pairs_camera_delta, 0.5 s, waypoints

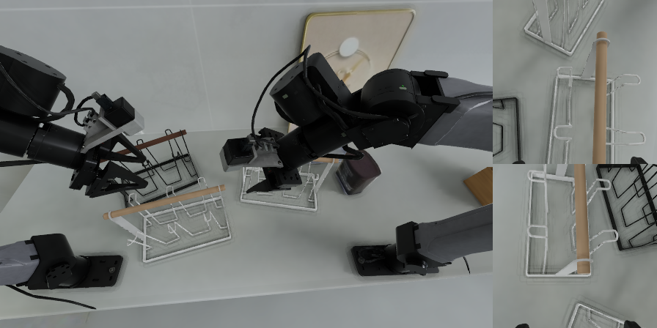R 3 22 385, -68 41 61, -25 -91 33, 59. L -204 11 373, 64 32 70, 35 68 -64, 67. Camera 568, 0 -59 -81

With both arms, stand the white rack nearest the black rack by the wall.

R: position x=-28 y=+2 z=-14 rotation rx=+7.0 ry=-7.5 rz=+1.8 grip=+1 | L: position x=+24 y=+4 z=-5 rotation rx=+0.4 ry=+5.5 rz=+1.4 grip=-1
